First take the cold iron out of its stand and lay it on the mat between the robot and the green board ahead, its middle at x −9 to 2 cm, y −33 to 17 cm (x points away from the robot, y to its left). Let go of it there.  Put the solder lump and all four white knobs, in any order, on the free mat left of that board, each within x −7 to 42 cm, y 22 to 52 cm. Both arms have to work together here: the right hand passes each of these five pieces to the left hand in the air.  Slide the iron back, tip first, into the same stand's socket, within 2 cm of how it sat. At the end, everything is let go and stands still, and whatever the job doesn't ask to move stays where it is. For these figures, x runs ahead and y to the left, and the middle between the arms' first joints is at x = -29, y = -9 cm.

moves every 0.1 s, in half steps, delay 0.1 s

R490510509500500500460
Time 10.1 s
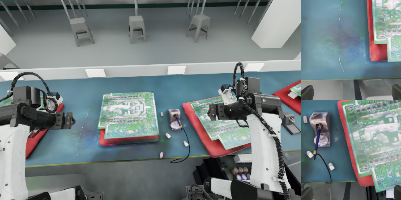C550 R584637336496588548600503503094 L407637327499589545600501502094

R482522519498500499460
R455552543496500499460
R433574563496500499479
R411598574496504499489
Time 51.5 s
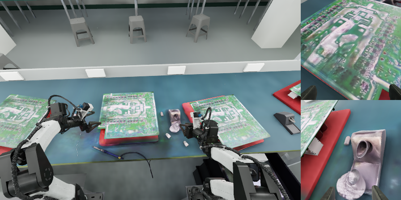C550 R553688352449543574585538537043 L428671353570549552559501419087

R479530529510498489500
R479518529512498490500
R485508531513502492500
R489500530512504496500
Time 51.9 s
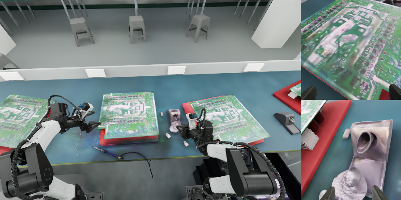C550 R550695354448545572585536539043 L428671353570549552559501419087

R489502530511506498500
R490500528509506499500
R493492525509506499500
R494490523509506499500
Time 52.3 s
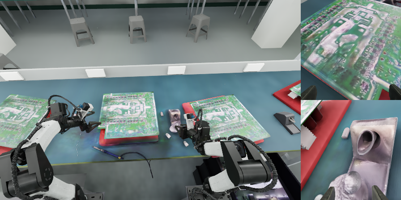C550 R548698356448545572585534540043 L428671353570549552559501419087

R493492521507504498500
R491500518
R489500517504502499500
R493494519506504500500
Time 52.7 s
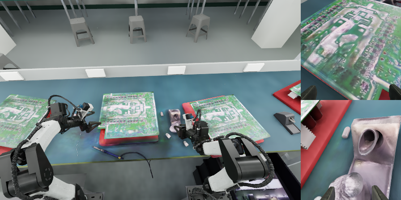C550 R547700356448545572585534540043 L428671353570549552559501419087

R496488518506504500500
R498486518506504500500
R498486518506504500500
R498486516506504500500
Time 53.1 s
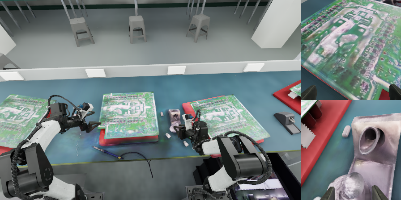C550 R547700356447545572585534541043 L428671353570549552559501419087

R498486516506504500500
R498488516504504499500
R499490515
R500492513
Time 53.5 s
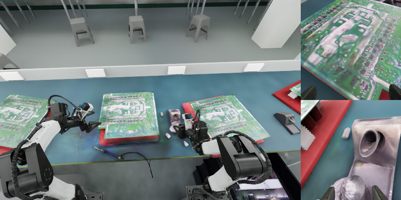C550 R547699357448544573585533540043 L428671353570549552559501419087

R500494506
hold
hold
hold
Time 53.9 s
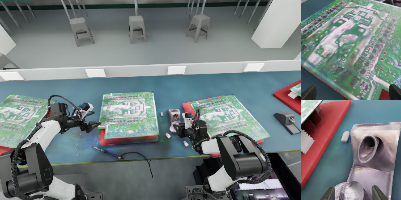C550 R547699358449544574586533540043 L428671353570549552559501419087

hold
R500498500500500500460
R500500500500500500460
R500500500500500500474
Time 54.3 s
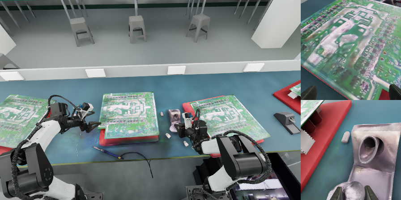C550 R547699358449543574586533540026 L428671353570549552559501419087

R501500498500500500474
R500500500500500500474
R500498500 L510494495501504498500
R502496501 L523488489501510498500
R502488501 L553474472501522496500
R504482501 L578458454500530494500
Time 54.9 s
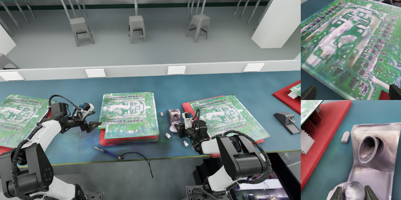C550 R547699358449543574586533540026 L431671353571549550556502417087

R506470496 L604436431501540492500
R510456491 L617416417504548489500
R512436483 L619414418504544489500
R512420479506498500490 L616422425504538489500
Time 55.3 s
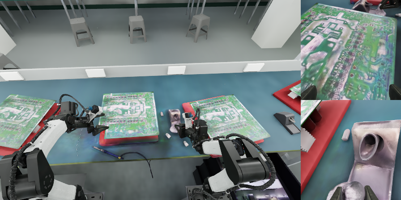C550 R547696356449546573586534539026 L448664343582547532535502406087

R506408477506496500490 L601442445500526489500
R496404477506492500490 L585458465497516490500
R461406486504484501490 L557476483495504492500
R429410489502474501490 L538486495496498494500
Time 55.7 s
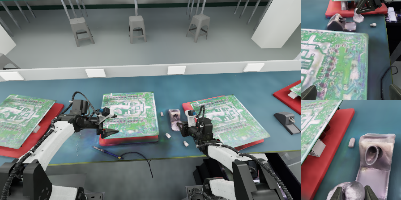C550 R548683354449544574586533539026 L464659335587545520521503402087

R387420495500464500490 L516488502497494497500
R361426496502458501490 L504486506499494497500
R348434496502458501490 L498488506501494498500
R347446494500460500490 L497490503
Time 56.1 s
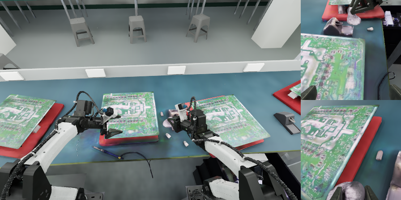C550 R525671354434544561575532558026 L466659335588543520522501402087

R351450482499462502490 L497490501
R352448474501464503490 L498490499
R356450469503468503490 L498492499
R358452468503472503490 L498496499
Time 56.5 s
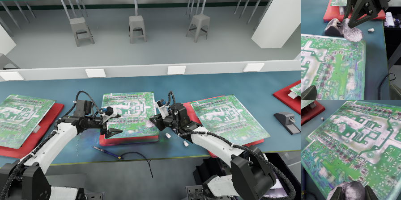C550 R499666349422545544560532573026 L466657335588543521523502403087

R379460475502482505490
R399466485501490504490
R433474497
R453476506
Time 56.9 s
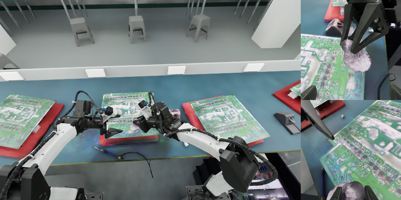C550 R481664344418546535552533579026 L466657335588543522524501403087

R477476511504504506490
R488474510504504506490
R492472510504502506490
R493470508506502506490
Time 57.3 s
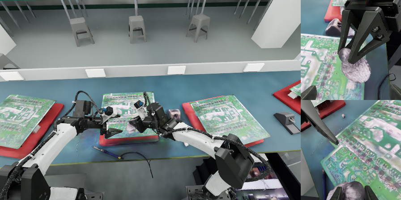C550 R479665345419547536554533578026 L466657335588543522524501403087

R491470507506500506490
R492470505505500508490
R492472505504500508490
R494480504504500506490
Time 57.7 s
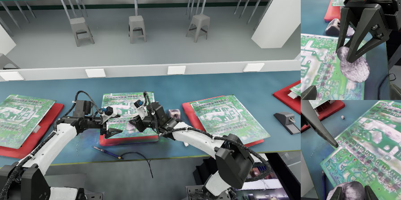C550 R478663345419546537554533577026 L466657335588543522524501403087

R495484502504498506490
R496488501
R496490501
R497490501
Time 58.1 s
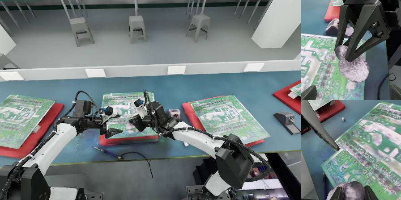C550 R478662346419545537554533578026 L466657335588543522524501403087

R497490501
R498494499
hold
hold
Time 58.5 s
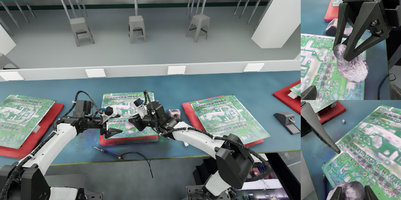C550 R478661346418543538553533578026 L466657335588543522524501403087

hold
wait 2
L508508507499498502500
L517514512
L534524517
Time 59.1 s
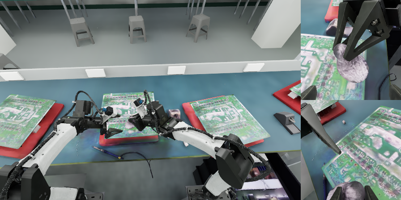C550 R478661346418543538553533578026 L467658336587543522524502403087

L544528518497496501500
L539528521
L532528524496494501500
L527526527498494499500
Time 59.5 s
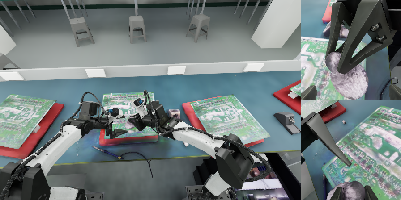C550 R478661346418543538553533578026 L473660336587543522524503403087

L526526522
L525524518
L519518518
L518518515
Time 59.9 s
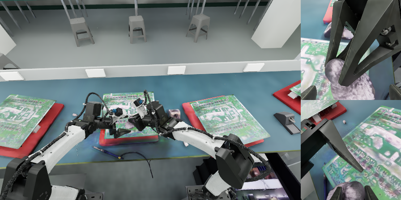C550 R477661346418543538553533578026 L476662338587543523524503403087

L519520511496500501500
L520522509
L518522509
L512518509
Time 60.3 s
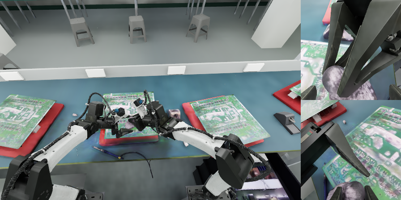C550 R477661346418543537553533578026 L479663338588542522524502403087

L507514509
L505516508
L505516508
L505516508
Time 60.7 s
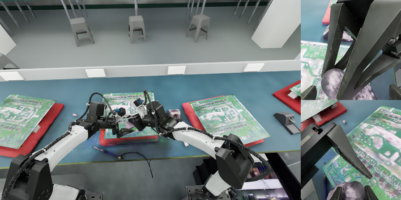C550 R477661346418543537553533578026 L479663339588542523524503403087

L504514506
L503506503
hold
hold
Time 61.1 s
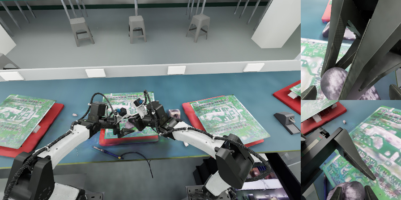C550 R477661346418543537553533578026 L480665339587543522524501403087

hold
hold
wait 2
L500500500500502500460
L500500500500502500460
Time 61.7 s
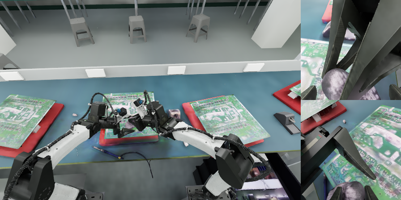C550 R478661346418543537553533578026 L480665339587543522524501403069

L500500500500502500460
L497498503502500501460
L497500501502500501460
L499500502502500501460
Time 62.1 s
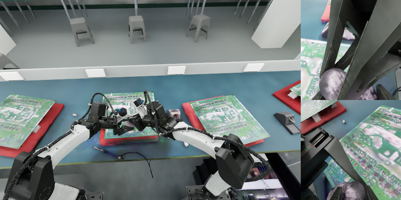C550 R478661346418543538553533578026 L480665339587543522524501403056

L497500501
L499498502
L499500502
hold
R500500500498500499520
R500500500498500499520
R500500500498500499518
R501508503 L501490498
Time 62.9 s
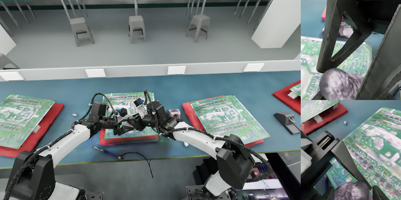C550 R477659346417541537552533579045 L480667340586545522525500403056

R501516504498502495500 L501484496
R501516504498502495500 L501484496
R508512501498502495500 L493484495
R516508497498502495500 L483484494
R541504493496504492500 L458486498501502496490
R565502490495506490500 L434488500501498496490
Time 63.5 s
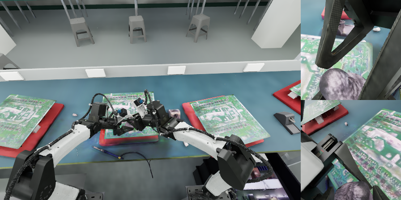C550 R478658345417541537552533579045 L477667340586546522525501403056

R601522492493512478500 L407492517501490498490
R629552502489516466500 L394496530503482499490
R650594510482522449500 L384502550503472499490
R664626511476524438500 L381508565500462500490
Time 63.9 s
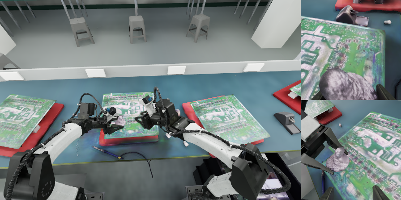C550 R493656347422545544559529575045 L459669346581547534538501407056

R676640496468524431500 L373518573498456499490
R689640483465526428500 L366526581499450502490
R693630459462522429500 L354526581501446504490
R696622441460520428500 L346524578501442504490
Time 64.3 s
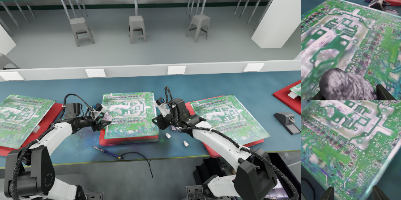C550 R518669349444568546575519563045 L439674356570550551559499420056

R694612417453516430500 L339522567501442504490
R692606399448512432500 L335520562503440503490
R678602384444508437500 L331518549503440503490
R666598371441506440500 L326516541505440504490
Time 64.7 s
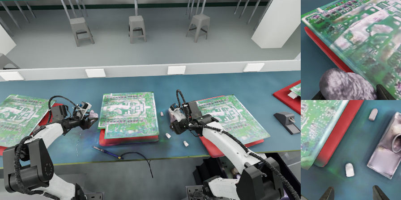C550 R545680342468587538585508553045 L414680363551553568581498441056

R629598379447502451500 L328518529505442504490
R602596390452498461500 L328520523505442504490
R567582416465496473500 L350532520507452505490
R546566438473498480500 L369542521507460505490
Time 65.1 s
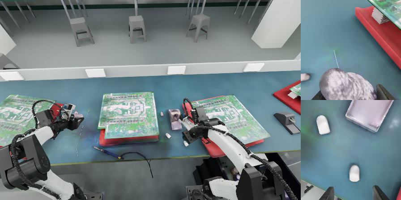C550 R559691331483596523586503550045 L389686365529555579594498466056

R530546453480498484500 L406552525507472505490
R526532465484498486500 L432554530509482505490
R524526470485500488500 L453538530511490506490
R523524472487500489500 L463522527512492507490
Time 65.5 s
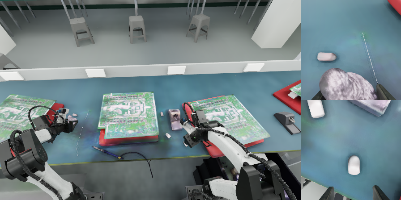C550 R560694328485597521586503551045 L379699366522556580597497475056

R523524472487500489500 L468498523512494507490
R523524472487500489500 L471486521512494507490
R520522475486500491500 L475484516511494506490
R514516479490500492500 L477486515509494505490
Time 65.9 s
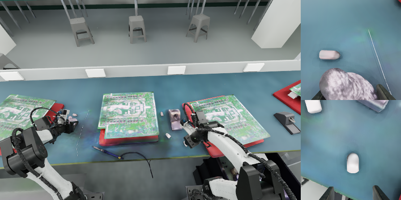C550 R562695327487597519586501551045 L378700367521555581597499476056

R509512482491500495500 L478488513507494505490
R505508485492500497500 L478488513507494505490
R502504490494500500500 L481490512505494504490
R501502492 L483492511506496502490
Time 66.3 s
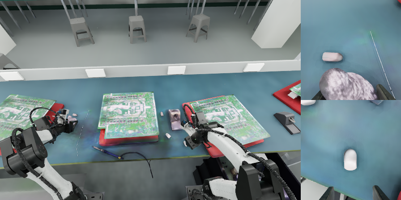C550 R563696326489598517586500551045 L377700368519554582597500477056

R500502494 L488492509
L494494504
hold
hold
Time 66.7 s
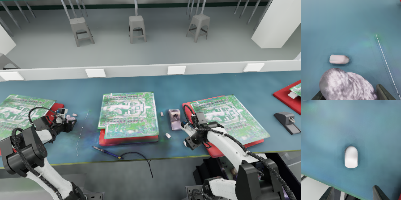C550 R563697325490598516586501551045 L375699369518552583598501479056

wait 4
R495514509503504499496 L501506503
R492528516503506499500 L501514504501500503490
R488540521503508499500 L500522506
R485542529506508500500 L501526504
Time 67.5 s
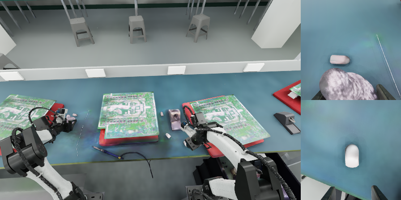C550 R564700324491599512587502550042 L375700369517552584598502479056

R483532534511506500500 L501524503
R484524537513506500500 L504522501
R487518536513504500500 L504518501
R489512530511504500500 L504516499
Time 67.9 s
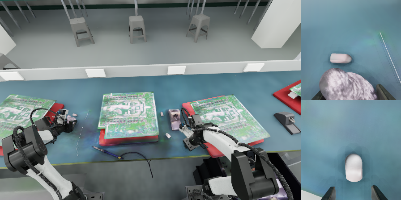C550 R562705326490599512588503548042 L374702370517551584598502479056

R489512526511502500500 L505520498
R487514523509500499500 L505522498496500499490
R486516521506500500500 L508526496
R486518521506500500500 L508526496
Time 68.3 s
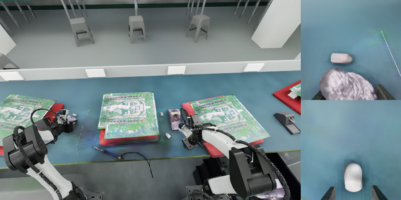C550 R561707327490599512587503548042 L374704370517551584598502479056

R489512519506500500500 L508520496
R489506519508500501500 L506514496
R489502517508500501500 L506512496
R490502516508500501500 L506512496
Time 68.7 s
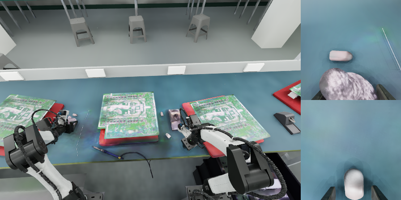C550 R561708328490599512587503549042 L374705370517551584598502479056

R490502516508500501500 L506512496
R490502516508500501500 L506512496
R493502512506502500500 L506512494
R497502509 L506512494
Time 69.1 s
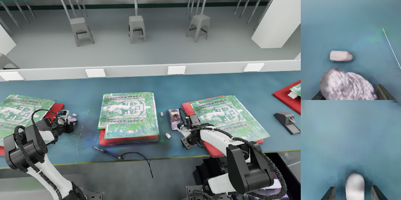C550 R560708329489598514587502549042 L374705370517552584598502479056

R501502504 L506510494
L506510494
L508510495
L506508496
